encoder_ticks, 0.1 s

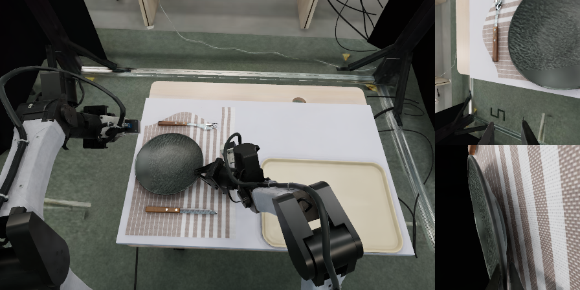R joints 21 118 53 26 -41 63, 386 43 30, 31 83 -46, -16 -43 -89, 6. L joints 12 106 93 -54 25 99, 441 251 168, 45 -32 -83, -89 -4 -46, 25. Camera 58 -16 798, 48 1 -88, 4 -100 1
2291,3388,2648,2345,1581,2762,6,2181,3251,3110,1432,2327,3172,25

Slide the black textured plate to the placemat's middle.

2277,3359,2627,2380,1552,2785,0,2181,3251,3110,1432,2327,3172,24
